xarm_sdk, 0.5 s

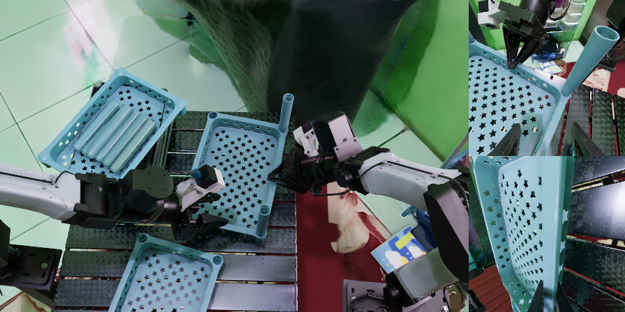R 227 -136 66, 10 72 -69, -8 -69 -72, 11. L 117 -29 128, 26 -81 -52, -92 -37 11, 53. Camera -220 -93 988, 47 5 -88, 11 -99 0
right.set_servo_cartesian([227.0, -136.1, 65.6, -133.6, -0.4, -7.2])
right.set_gripper_position(102)
left.set_servo_cartesian([117.4, -29.4, 127.9, 167.9, -57.5, -58.0])
left.set_gripper_position(480)

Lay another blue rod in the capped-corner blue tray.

right.set_servo_cartesian([212.3, -151.7, 44.8, -139.1, 2.9, -7.8])
right.set_gripper_position(0)
left.set_servo_cartesian([99.4, -90.0, 143.9, 171.1, -76.6, -67.4])
left.set_gripper_position(484)
